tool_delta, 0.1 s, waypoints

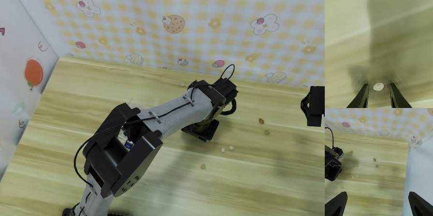R 302 413 183, 5 88 47, 100 -1 -8, 92. L 72 710 229, -2 100 -1, 88 1 -48, 34. Camera 723, -5 91 41, 100 5 0

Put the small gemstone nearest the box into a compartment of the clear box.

R500500500 L499500502500499500472
